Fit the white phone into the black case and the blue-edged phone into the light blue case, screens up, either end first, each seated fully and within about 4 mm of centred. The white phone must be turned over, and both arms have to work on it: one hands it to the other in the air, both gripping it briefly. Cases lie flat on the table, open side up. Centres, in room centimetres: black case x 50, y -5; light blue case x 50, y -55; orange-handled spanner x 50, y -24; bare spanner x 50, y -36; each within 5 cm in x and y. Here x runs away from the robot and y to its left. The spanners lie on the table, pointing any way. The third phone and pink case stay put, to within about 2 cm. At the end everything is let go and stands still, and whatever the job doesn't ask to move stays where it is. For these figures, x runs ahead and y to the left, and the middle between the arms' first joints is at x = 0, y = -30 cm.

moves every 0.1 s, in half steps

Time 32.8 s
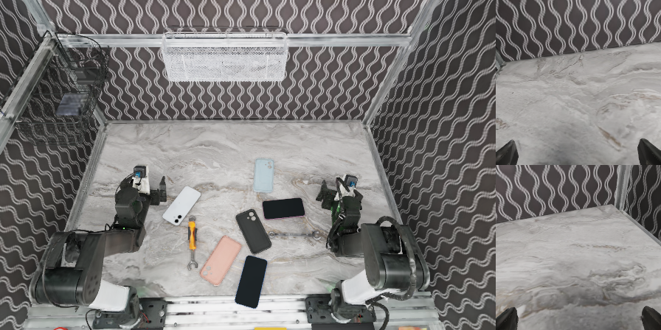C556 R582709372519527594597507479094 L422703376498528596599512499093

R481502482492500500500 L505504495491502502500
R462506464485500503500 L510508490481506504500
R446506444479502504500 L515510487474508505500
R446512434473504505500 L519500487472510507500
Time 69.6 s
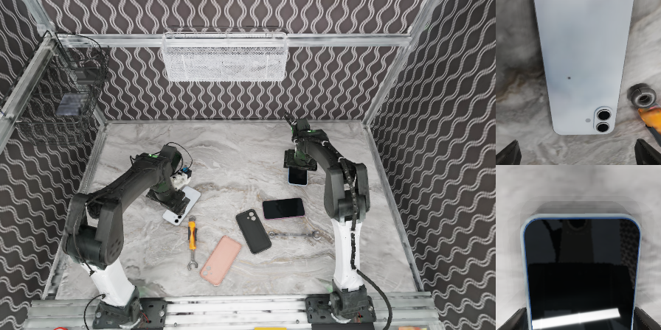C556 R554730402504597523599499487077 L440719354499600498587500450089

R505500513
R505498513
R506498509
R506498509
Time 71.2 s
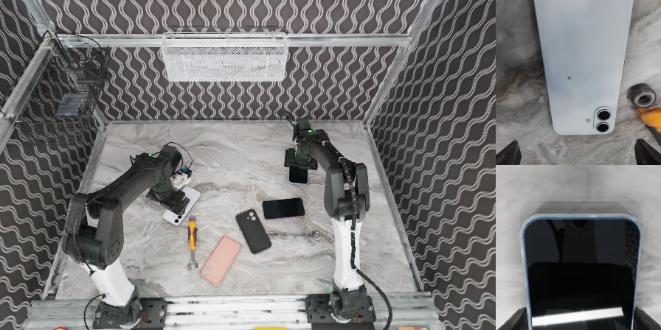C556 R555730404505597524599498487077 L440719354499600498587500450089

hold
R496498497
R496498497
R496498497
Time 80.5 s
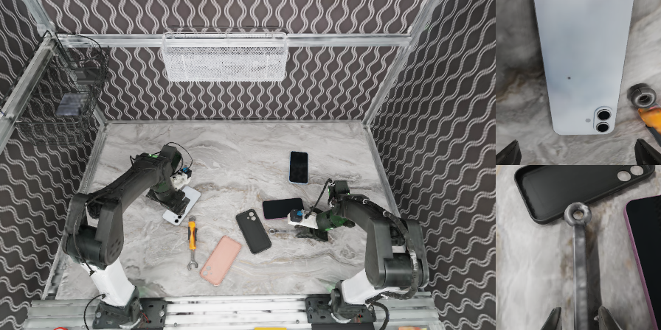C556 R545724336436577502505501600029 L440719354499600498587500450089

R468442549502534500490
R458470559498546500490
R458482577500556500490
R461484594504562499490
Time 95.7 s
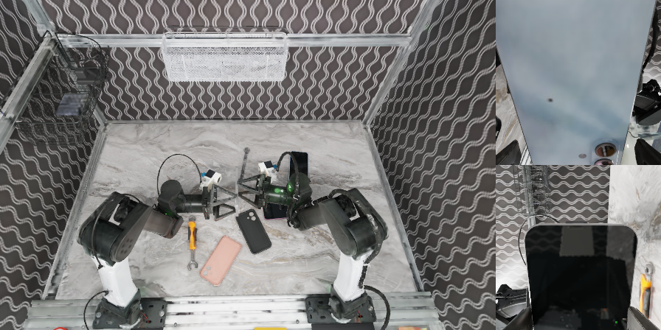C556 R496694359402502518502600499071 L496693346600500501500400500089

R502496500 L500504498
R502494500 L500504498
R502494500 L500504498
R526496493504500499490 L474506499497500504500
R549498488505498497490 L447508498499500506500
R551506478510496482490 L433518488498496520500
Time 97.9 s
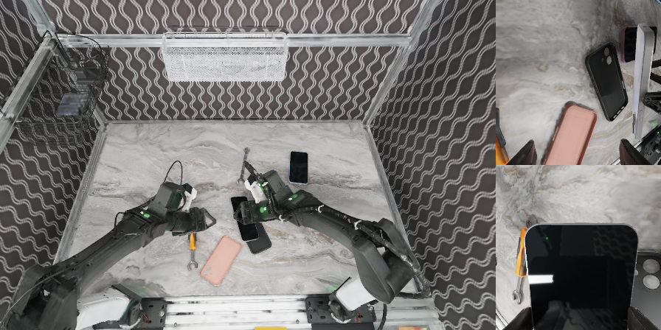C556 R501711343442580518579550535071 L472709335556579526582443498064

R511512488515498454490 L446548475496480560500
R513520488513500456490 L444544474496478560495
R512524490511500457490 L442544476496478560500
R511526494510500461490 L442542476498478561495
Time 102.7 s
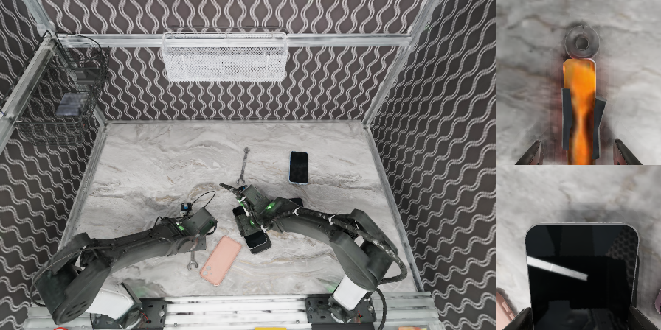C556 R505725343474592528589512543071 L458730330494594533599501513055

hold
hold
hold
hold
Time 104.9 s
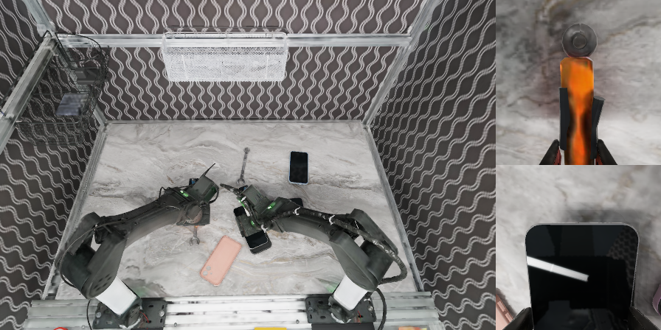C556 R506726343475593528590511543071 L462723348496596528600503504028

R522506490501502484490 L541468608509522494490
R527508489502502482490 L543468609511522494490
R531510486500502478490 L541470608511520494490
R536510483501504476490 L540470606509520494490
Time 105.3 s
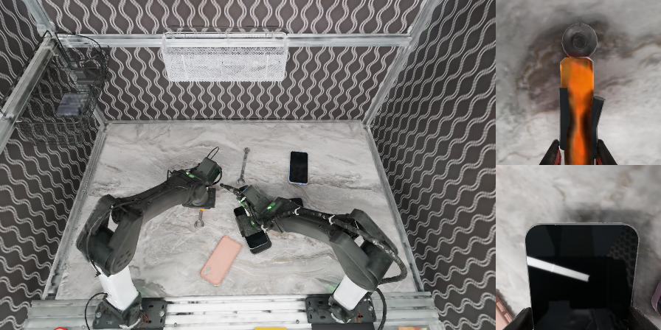C556 R506726343476593528590511542071 L465723361499596529600502497028

R539512479502504472490 L538468604509520496490
R539514477500502471490 L537468601507520495490
R540516473500502471490 L535468599507520497490
R543518470498502471490 L534468597507518497490
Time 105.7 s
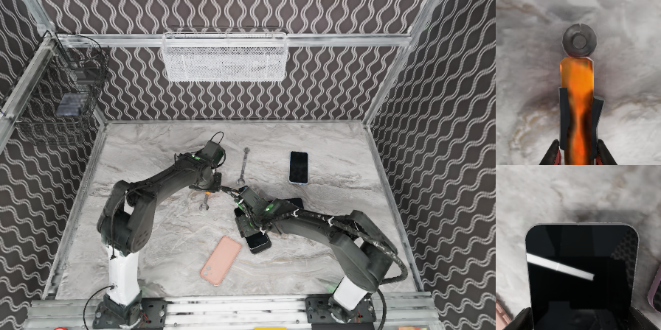C556 R506725343479593532591506541071 L470723378502596530599501488028

R543518468493502472490 L532472596507518497490
R544522464491500474490 L530474592507518497490
R542522462489500475490 L528474585505518497490
R542522464489498475490 L522472562505514497490
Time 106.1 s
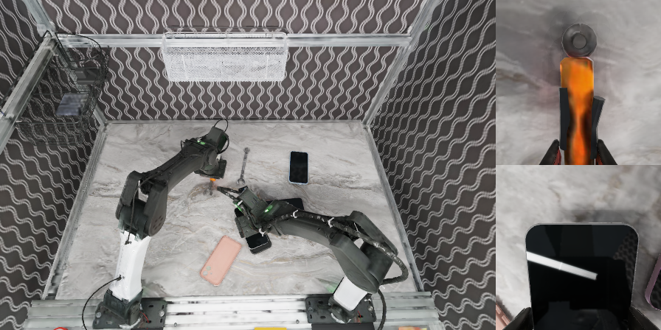C556 R506725343481592533592504540071 L474724392505595530598501481028

R543524460487498475490 L518484542505512497490
R543524458485498474490 L515496527505508497490
R544524456485498474490 L517502528507506497490
R544524456485496474490 L516502532509504496490
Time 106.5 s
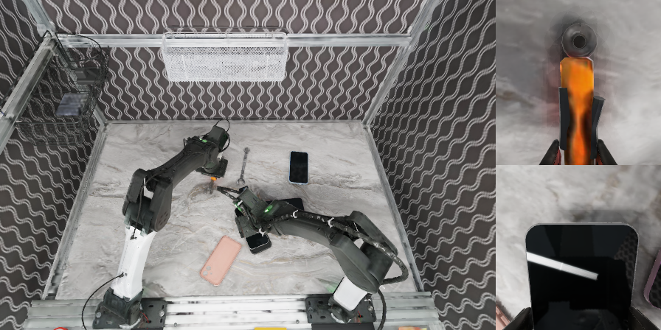C556 R507725343482592533592504539071 L474728393504596526597502477028

R544524454485496474490 L517492536511504494490
R542526453483496474490 L519482538514504493490
R544526454483496474490 L517484536512502492490
R545526450483494474490 L516490532511502494490
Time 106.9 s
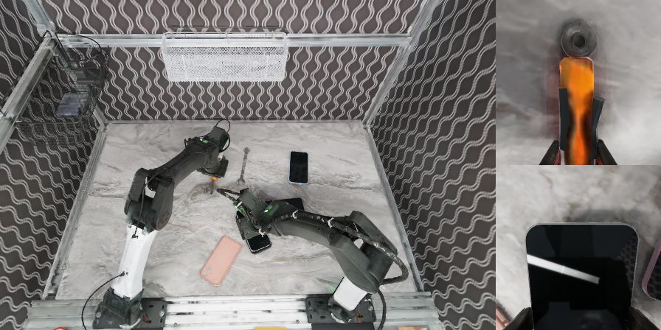C556 R509726340486594530592501539071 L475730395505596527597501476028

R537522457484496478490 L515494527509502494490
R522512472491496486490 L513498525509502496490
R515506478494496489490 L512500521507500495490
R511504484496496491490 L511498518507500495490
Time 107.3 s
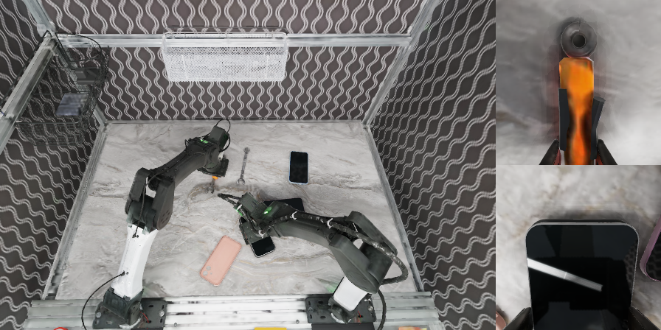C556 R512728337490596526592499540071 L475730397506596529597501475028

R509504486496498491490 L509496516505500497490
R511504488495498493490 L509498516505500497490
R509504487497498493490 L511496516505500497490
R508502491497498493490 L509496516505500497490
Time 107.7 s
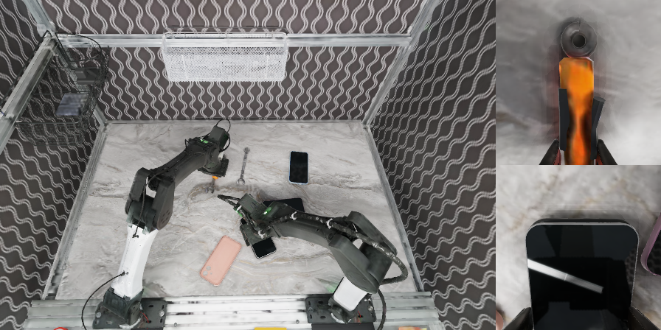C556 R512728336491597525591498540071 L475730397506595529597501475028

R506500493 L509498514505500497490
R505500495 L508498512
R505502495 L506498509
R505502497 L507498507
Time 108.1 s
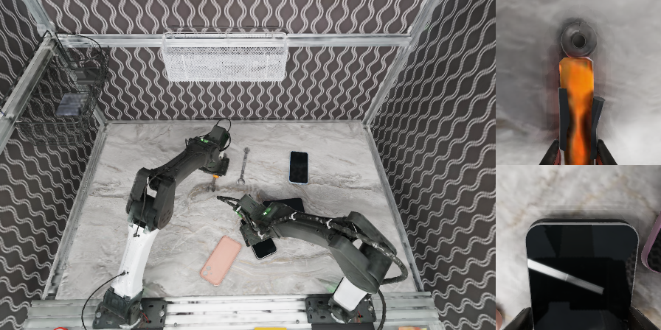C556 R512728335492597524591497541071 L476730398507595530597501475028

R502500498 L503498505
L504498503
L504498503
L504498503
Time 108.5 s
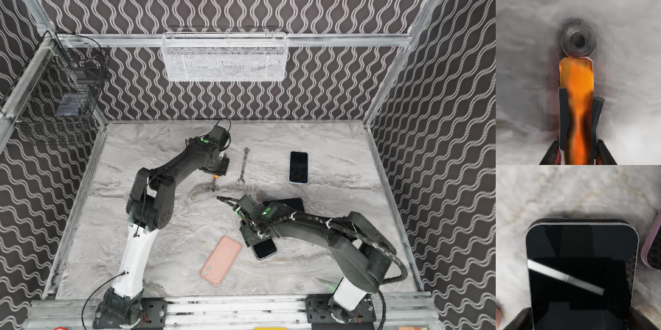C556 R513728335493597524591496541071 L476730398507595530597501475028

L504498503
L504498503
hold
hold
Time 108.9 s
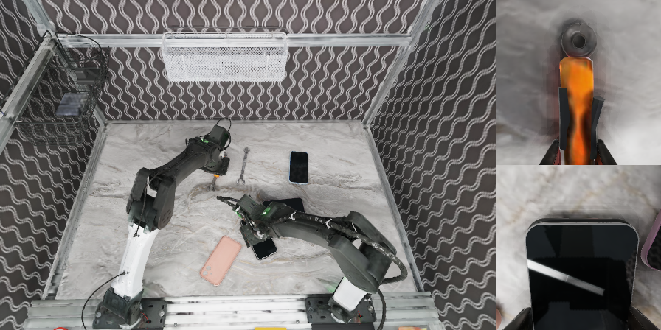C556 R513728335493597524591496541071 L476730399508595531597500475028

hold
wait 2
R500500500500500500514
R500500500500500500512
R500500500500500500510
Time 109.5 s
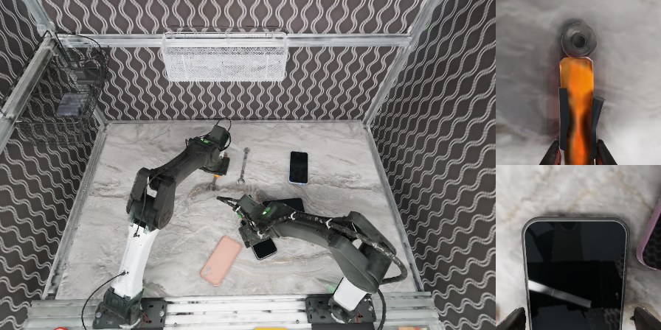C556 R513728335495597524591495541082 L476730399508595531597500475028

R494502501
R494502501
R494502501
R494496501501500504509
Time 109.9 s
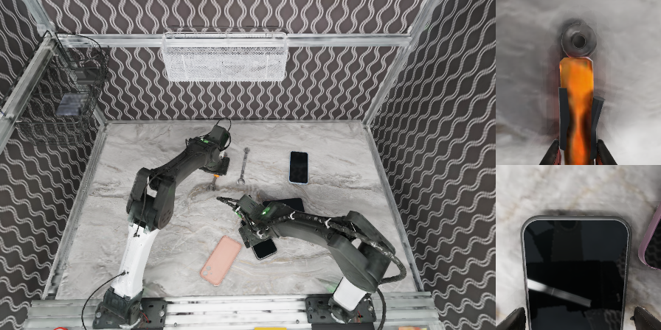C556 R514728335495597523591495541082 L476730399508595531597500475028

R494490501501500504509
R496468501501500504505
R495448503
R495448503
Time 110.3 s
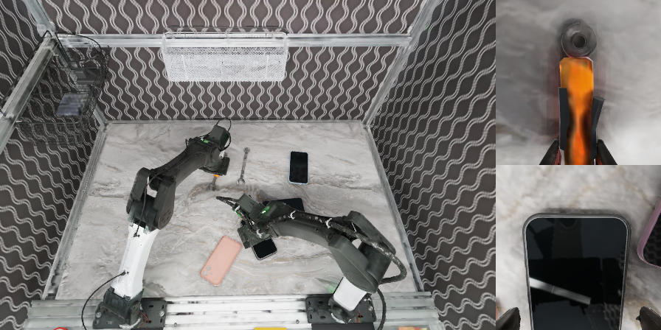C556 R514728334496597522591495541090 L476730399508595531597500475028

R493456505503500505500
R498472500
R500482498
R500482502
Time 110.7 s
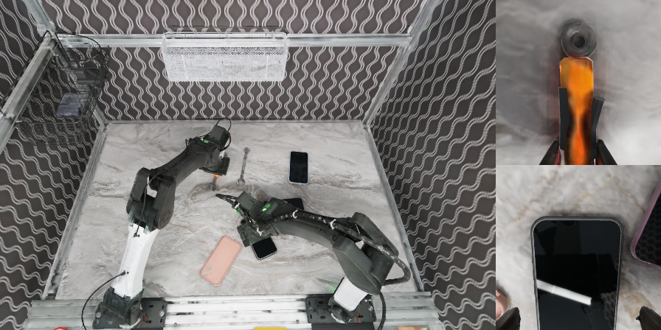C556 R513724335495597522591495541090 L476730399508595531597500475028

R497482504
R495482503503500505500
R495484503503500505500
R497492504
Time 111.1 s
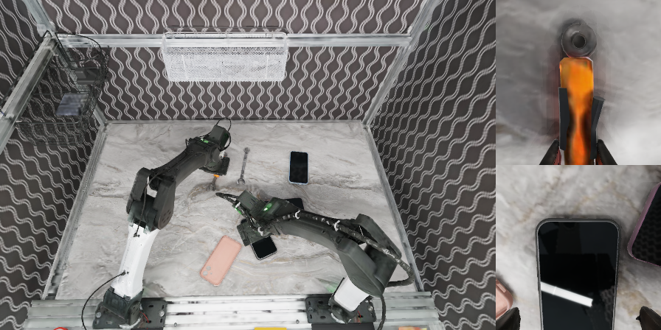C556 R513722335494597524591496541090 L476730399508595531597500475028

hold
hold
hold
L498498500500500500521
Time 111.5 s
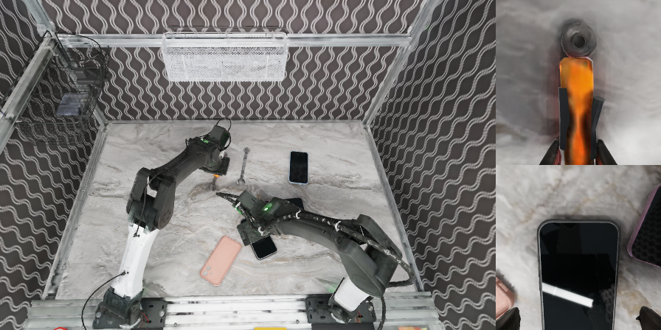C556 R513722335493597524591496542090 L476730399508595531597500475029

L498498500500500500521
L498500498500500500518
L500498500
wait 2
R510490502500502500500 L502488502
R522476504 L502476502
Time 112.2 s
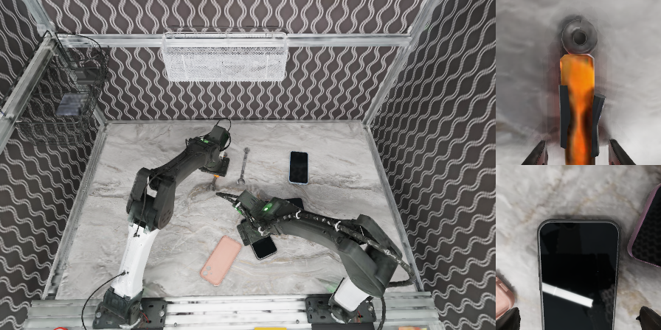C556 R513722335493597524591496542090 L476730398507595531597500475048

R549472508498508500500 L502462500
R575472513498512502500 L502448502
R583478513498512500500 L502444502
R591492504495510497500 L512442482502494498505
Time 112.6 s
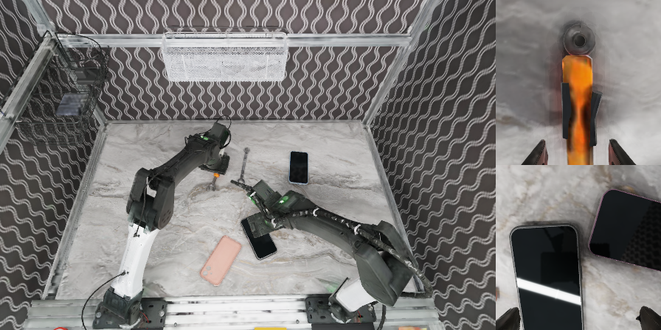C556 R522716339492596526594498535090 L476727398507595530597501476049

R595502497491508494500 L524444462502488498505
R591506496491508496500 L526444452502484498500
R591504496491508496500 L538452434502480498506
R586502497491506496500 L538468422500474500506
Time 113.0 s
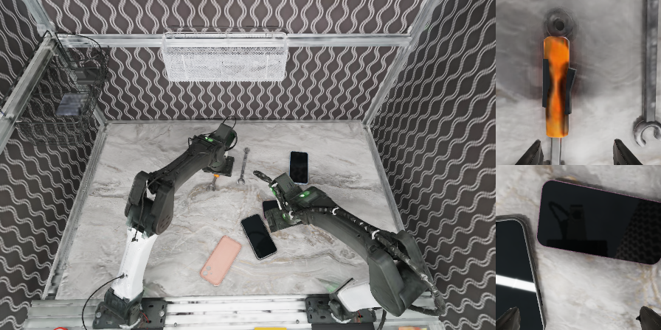C556 R536714342495597525596498528090 L481722391506595530598499481056

R586502497491506496500 L535482419500470502500
R587504495490506498500 L533486419500468502507
R587504493490506498500 L532486421502466500507
R583504492490506498500 L528482422502466500500
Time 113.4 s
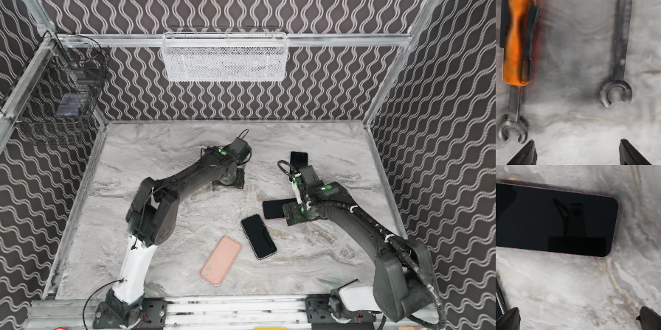C556 R550713345497597524598498521090 L489722378502596528600500492064

R583504492490506498500 L530480424502464500507
R581504492490504498500 L530480424502464500507
R579502493490504500500 L526484422502464502500
R578498497492504500500 L523488417502466502507
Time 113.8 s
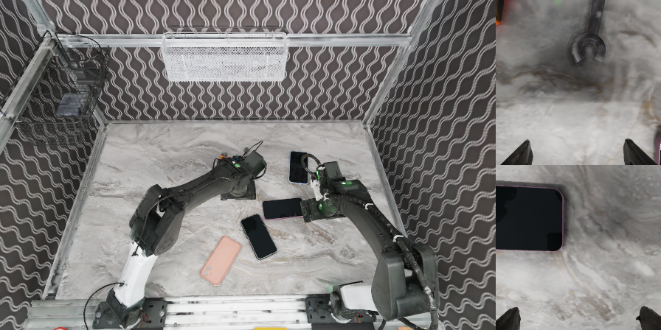C556 R563712345499598520599498514090 L497721366499596528600499506072

R575492503494504501500 L523488417501464504507
R572490508494504501500 L521488418501464504500
R572492508493504503500 L522486421501464504507
R574498507491504502500 L522486421501464504507
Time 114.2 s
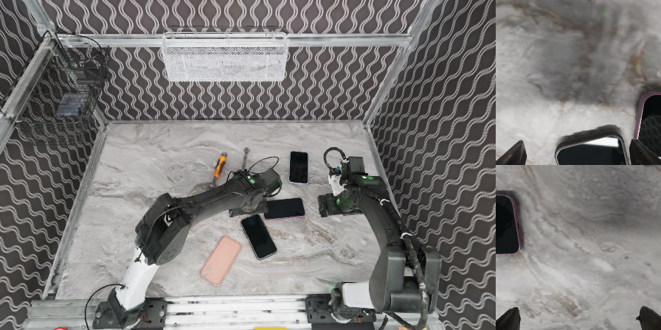C556 R577710348500598520600498508090 L504722353495596526598500519082

R569500504491504502500 L519486428501466504500
R545500501491502502500 L510484451502472502500
R535502501493500505500 L506488460502476502507
R529502498493500505500 L503492466501478504507
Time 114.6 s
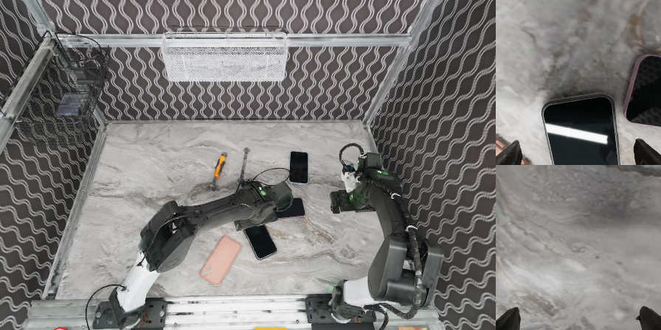C556 R586709350501598519600498505090 L508721344493597525595499530089

R533502498493502505500 L505492466501480506500
R527504499493502503500 L507494467503484507500
R521504498493502503500 L502500472500486508500
R515506495493502505500 L493510476500488510500
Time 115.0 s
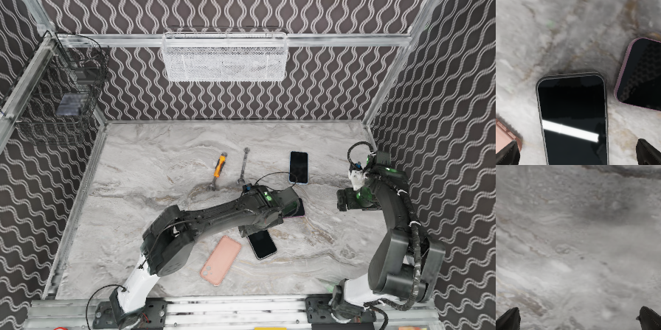C556 R590708350501598518600498503090 L512718340494597525593496536090

R515504495495502505500 L491510482500490510500
R515506497495502505500 L493512482500492510500
R513506496495502505500 L496512481500492510500
R511506498495502503500 L496512481500492510500
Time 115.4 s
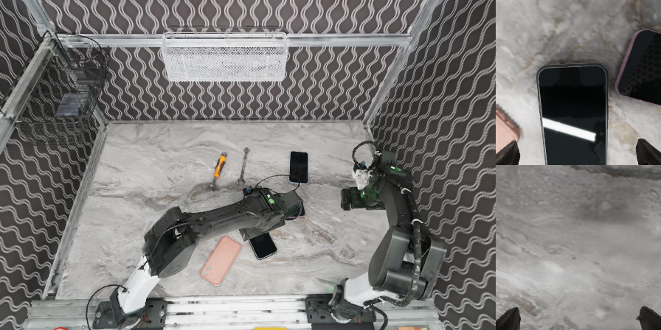C556 R593708351501598517600498502090 L513718337493597525592496539090

R507506495495500503500 L493512486500494512500
R501506494495500503500 L489512492500496512500
R501506494495500505500 L486512497500498512500
R499506494495500505500 L484512497500498512500
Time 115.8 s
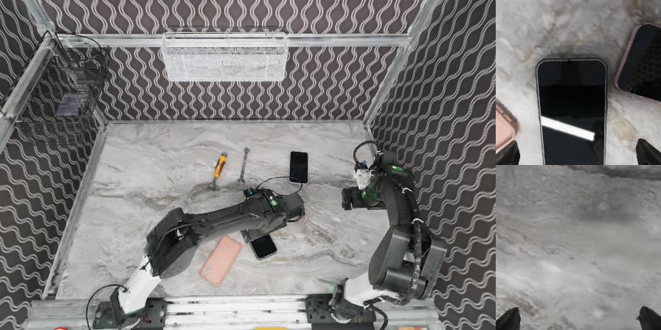C556 R594708351501598517600498502090 L513719336493597524591497541090

R499508494495502505500 L484510497500498510500
R497508493495502503500 L486510497500498510500
R497508495 L486510497500500510500
R499504496 L491508496501500506500
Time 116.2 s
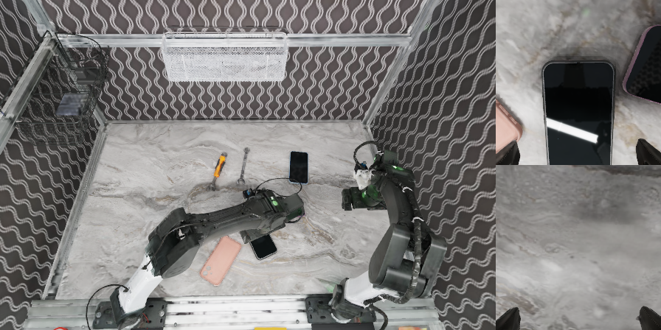C556 R594708350500599516600499502090 L512720336489596524591500541090

R498502498 L496502497
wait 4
L502516502
L503530505
L503534505
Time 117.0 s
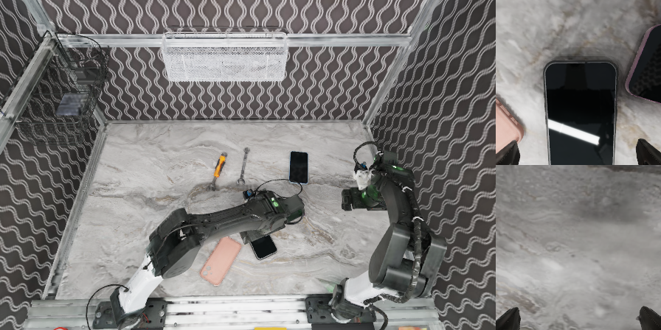C556 R594709350500599515600500502090 L512721336488596525591501541090

L501542504
L501544504
L501540504
L501536504
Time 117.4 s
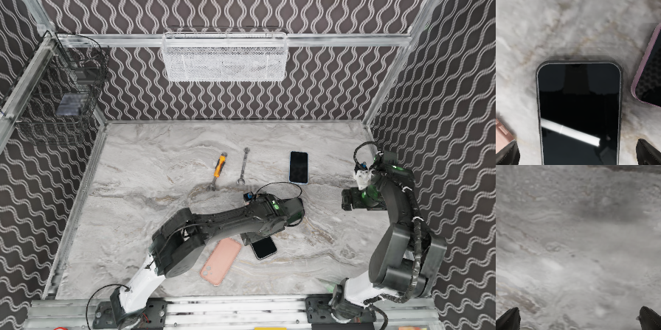C556 R594709350500599515600500501090 L512725336488596524591501541090

L499534504
L499534504
L497528504
L497528504
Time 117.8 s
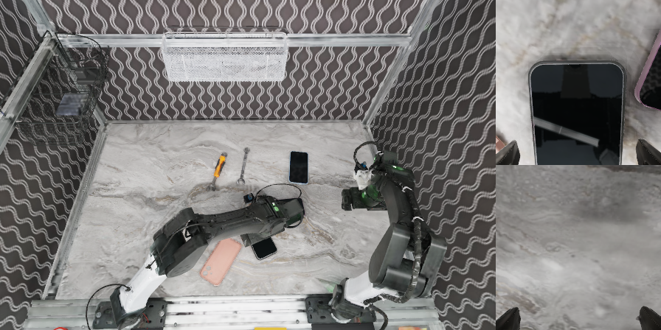C556 R594709350500599515600500501090 L512728336488596525591501541090

L498528502
L498524502
L496522501
L496518501
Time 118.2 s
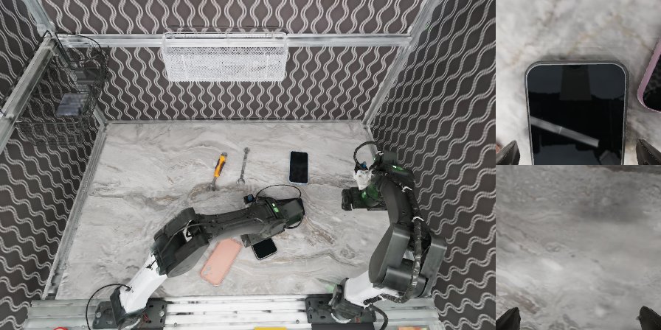C556 R594709350500599515600500501090 L512729336488596525591500541090

L496516501
L496514501
L496514501
L496514501
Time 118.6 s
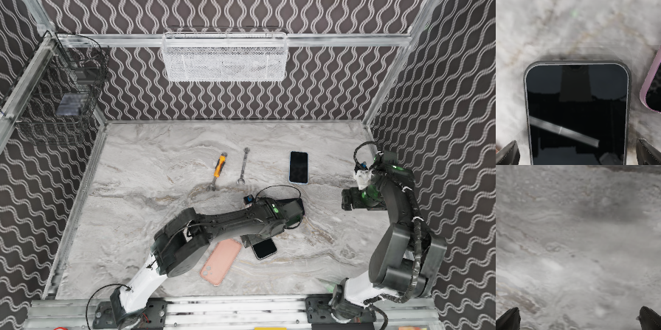C556 R594709350500599515600500501090 L512730336488596525591501541090

L496510501
L498504502
hold
hold
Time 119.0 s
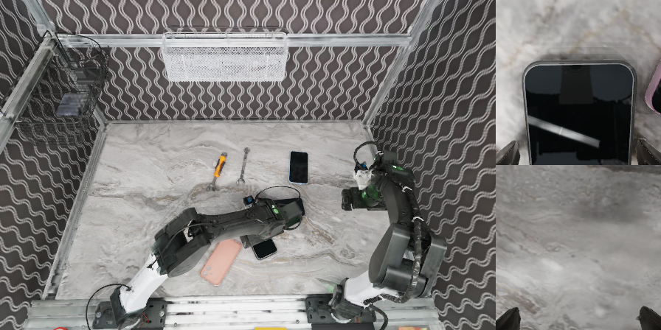C556 R594709350500599515600500501090 L512731336488596524591501541090

L500500500500498500473
L500500500500498500473
L500500500500500500485
L500500500500500500490
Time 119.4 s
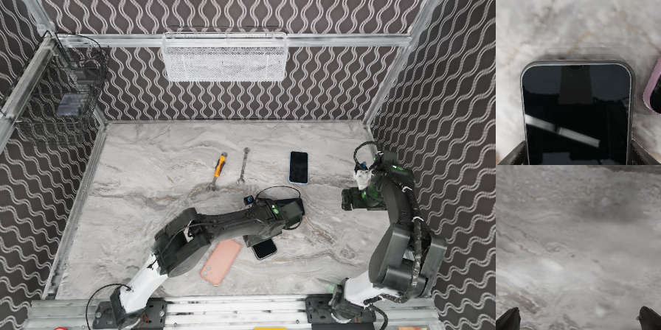C556 R594709350500599515600500501090 L512731336488596525591501541075

L500500500500500500490
L500500500500500500490
L500488500
L500476500
L500456500
L500436500
L482424519500504498490
L465420540501506496490
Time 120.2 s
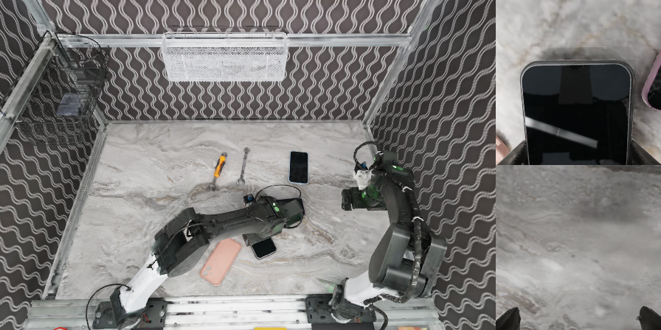C556 R594709350500599515600500501090 L511728337486596523591503541075

L459428541501508496490
L447430549503510495490
L444440546504516493490
L439450551504518493490
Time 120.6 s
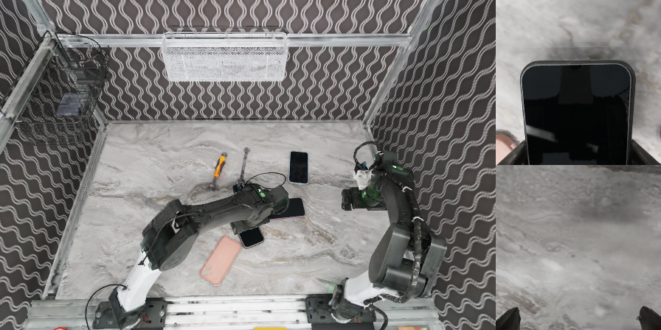C556 R594709350500599515600500501090 L500725344484596522592507539075

L465452542504518489490
L467452551507516487490
L469452553507518485490
L458454557507520485490
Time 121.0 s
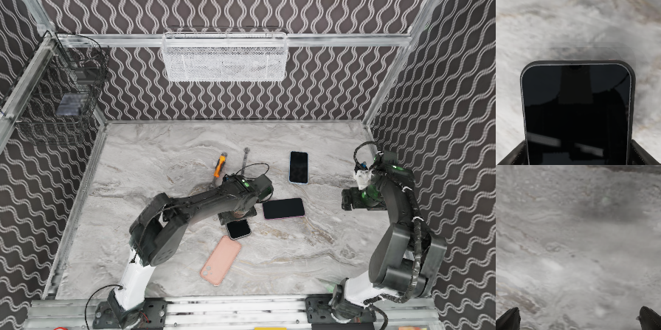C556 R594709350500599515600500501090 L491725351484596521594508534075

L472454547507518485490
L469452553507518485490
L469452555509520486490
L459454559507522485490
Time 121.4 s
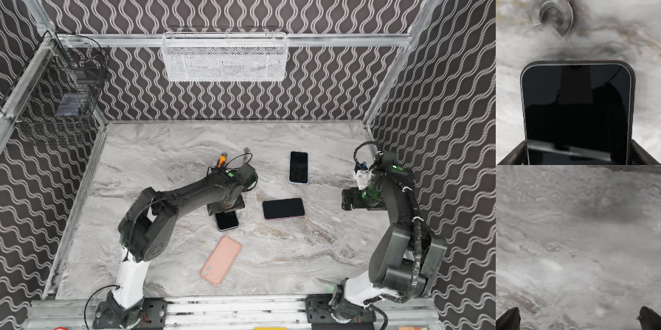C556 R594709350500599515600500501090 L482725358486597521596508528075

L472454549509518486490
L469452555511518486490
L468452557511520486490
L461452563511522486490
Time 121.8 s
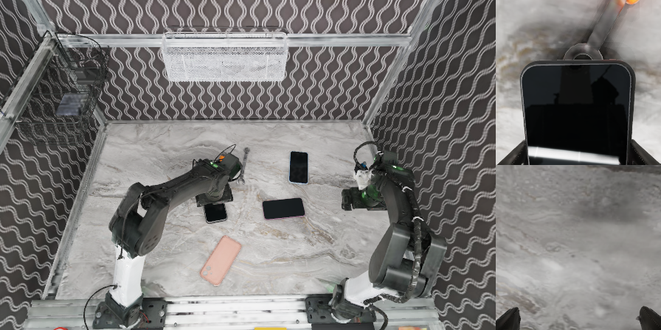C556 R594709350500599515600500501090 L473726365488597520597508523075

L473450554511518486490
L468450559513518488490
L470450559513522488490
L463450570513524486490
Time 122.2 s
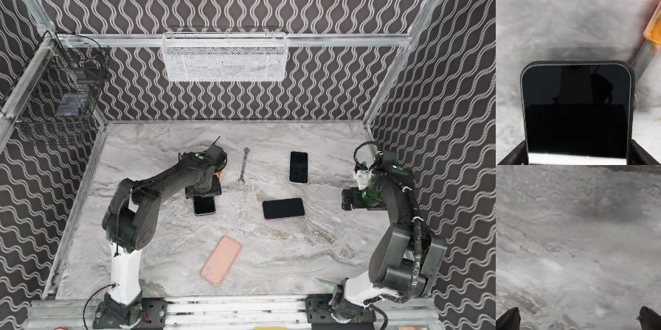C556 R594709350500599515600500501090 L464726371489598519598508518075

L477450563515518487490
L472448570515518487490
L474450576517520487490
L466452585515522487490
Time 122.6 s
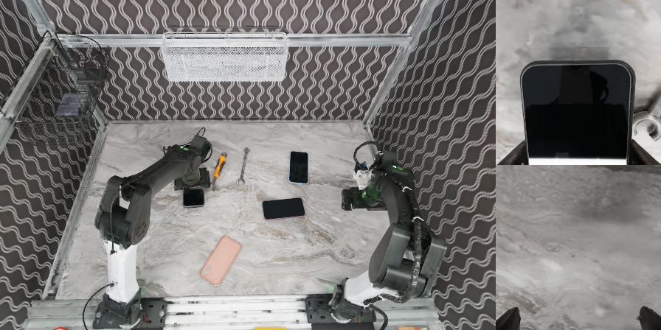C556 R594709350500599515600500501090 L455723378492598520599505512075

L476462571515518489490
L470470569512518490490
L468472569510522492490
L461468580512524490490
